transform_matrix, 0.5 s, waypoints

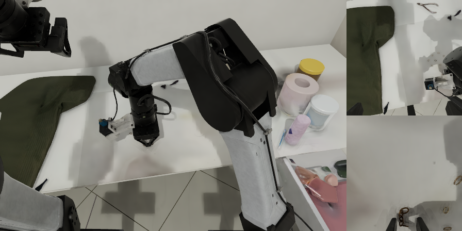R 278 60 19, 1 0 -100, 98 18 1, 23. L 279 243 305, 48 -1 -88, -1 -100 0, 94. Camera -130 -22 560, 68 1 -73, 1 -100 -1
right matrix: -0.183 0.983 0.010 0.278 0.983 0.183 0.002 0.060 0.000 0.010 -1.000 0.019; gripper: 0.023
left matrix: 0.878 -0.012 0.478 0.279 -0.010 -1.000 -0.006 0.243 0.478 0.000 -0.878 0.305; gripper: 0.094

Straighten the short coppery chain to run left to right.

right matrix: -0.184 0.983 -0.012 0.272 0.983 0.183 -0.015 0.057 -0.013 -0.014 -1.000 0.011; gripper: 0.024
left matrix: 0.878 -0.012 0.478 0.279 -0.010 -1.000 -0.006 0.243 0.478 0.001 -0.878 0.306; gripper: 0.095
